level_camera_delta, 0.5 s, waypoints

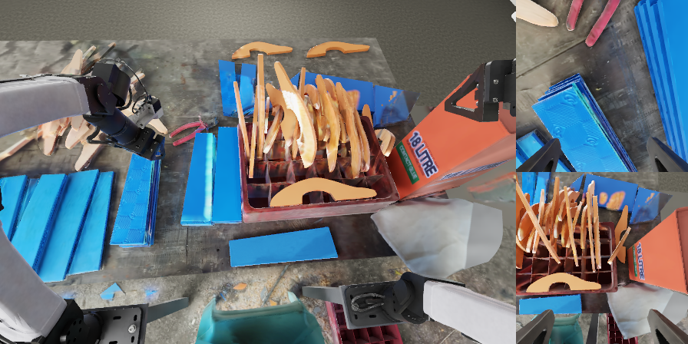R 341 245 236, -3 87 50, 100 0 6, 92. L -270 560 325, 13 98 12, 92 -7 -37, 82. Camera 688, 5 90 43, 100 -5 0

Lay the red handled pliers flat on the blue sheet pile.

R500500500 L571513659525553485487
